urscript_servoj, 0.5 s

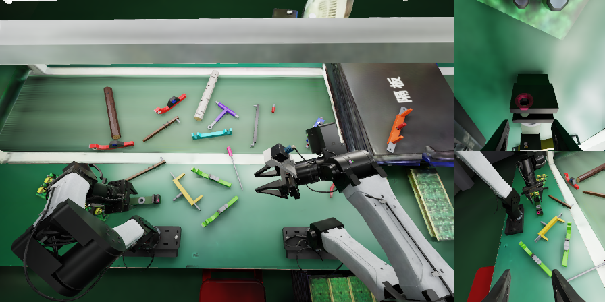R joints 16 60 49 -61 -65 -51, 137 -72 238, -12 91 -40, 95 -1 -30, 45. L joints 46 76 35 -59 12 -48, 120 345 37, 2 -26 -97, 100 9 0, 46. Camera 3 5 773, 38 2 -92, 1 -100 -2
servoj([0.2745, 1.0389, 0.8543, -1.0621, -1.1374, -0.8832]) # right
rq_move(133) # right
servoj([0.7957, 1.3222, 0.6021, -1.0271, 0.2047, -0.8459]) # left
rq_move(131) # left

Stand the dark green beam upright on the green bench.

rq_move(137) # right
servoj([0.7777, 1.3604, 0.5453, -0.9171, 0.2080, -0.8545]) # left
rq_move(133) # left
